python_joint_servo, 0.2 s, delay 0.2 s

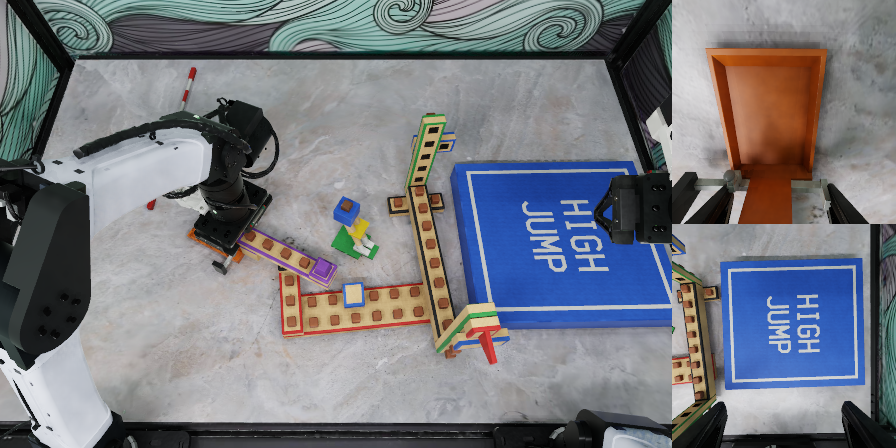R joints -6 68 77 -76 -2 -6, 244 -329 256, 42 0 -91, -1 -100 0, 82. L joints -23 114 77 -54 -1 -86, 327 162 34, 0 0 -100, 88 -47 0, 66. Camera -3 7 717, 45 0 -89, 0 -100 0
right.servo_j([-0.109, 1.181, 1.342, -1.322, -0.038, -0.107])
right.gripper.move(0.082)
left.servo_j([-0.400, 1.982, 1.339, -0.942, -0.010, -1.500])
left.gripper.move(0.066)

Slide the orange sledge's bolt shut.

left.servo_j([-0.400, 1.976, 1.330, -0.935, -0.010, -1.500])
left.gripper.move(0.054)
